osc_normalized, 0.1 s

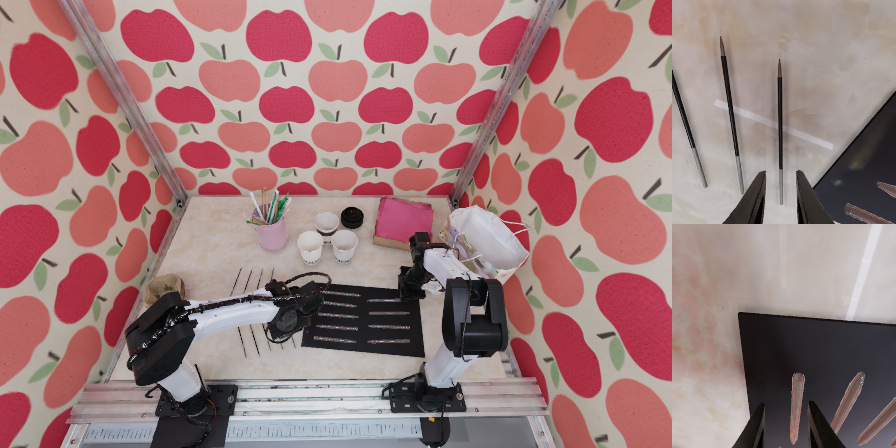R 283 -281 32, 0 17 -99, -100 1 1, 28. L 176 75 30, 9 5 -99, 40 -92 -1, 21. Camera -114 -48 890, 63 -2 -78, -1 -100 1

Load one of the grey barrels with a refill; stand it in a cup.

[-0.008, -0.002, -0.023, 0.000, 0.000, 0.000, 0.40, 0.000, 0.002, -0.025, 0.002, 0.002, 0.007, 0.54]
